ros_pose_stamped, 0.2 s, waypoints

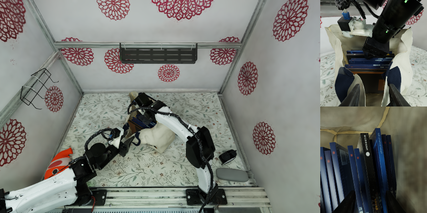R 389 -2 172, 51 15 -85, 68 -68 28, 45. L 235 85 219, 80 -57 -17, -58 -82 -1, 44. Camera -127 -68 881, 64 -1 -77, -1 -100 0
right_pose: {position: {x: 0.3893, y: -0.0022, z: 0.1719}, orientation: {x: 0.874, y: 0.400, z: 0.273, w: 0.037}}
right_gripper: {position: 0.0446}
left_pose: {position: {x: 0.2347, y: 0.0849, z: 0.2189}, orientation: {x: 0.728, y: -0.234, z: 0.615, w: 0.193}}
left_gripper: {position: 0.0443}

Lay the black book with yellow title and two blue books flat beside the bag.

right_pose: {position: {x: 0.3819, y: -0.0002, z: 0.1644}, orientation: {x: 0.877, y: 0.404, z: 0.258, w: 0.039}}
right_gripper: {position: 0.0528}
left_pose: {position: {x: 0.2344, y: 0.0847, z: 0.2188}, orientation: {x: 0.728, y: -0.235, z: 0.614, w: 0.193}}
left_gripper: {position: 0.0000}
